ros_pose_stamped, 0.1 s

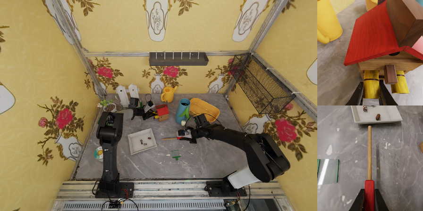R 277 -87 61, 9 69 -71, 98 6 18, 13. L 488 101 54, 27 -83 -49, -95 -31 0, 21. Camera -59 61 802, 64 0 -77, -1 -100 -1
right_pose: {position: {x: 0.2773, y: -0.0872, z: 0.0615}, orientation: {x: -0.610, y: -0.696, z: -0.315, w: 0.210}}
right_gripper: {position: 0.0135}
left_pose: {position: {x: 0.4884, y: 0.1011, z: 0.0541}, orientation: {x: 0.699, y: -0.507, z: 0.407, w: 0.298}}
left_gripper: {position: 0.0214}

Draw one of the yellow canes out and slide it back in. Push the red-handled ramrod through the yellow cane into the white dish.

right_pose: {position: {x: 0.2773, y: -0.0872, z: 0.0617}, orientation: {x: -0.609, y: -0.697, z: -0.315, w: 0.211}}
right_gripper: {position: 0.0000}
left_pose: {position: {x: 0.4923, y: 0.0969, z: 0.0550}, orientation: {x: 0.697, y: -0.508, z: 0.410, w: 0.297}}
left_gripper: {position: 0.0000}
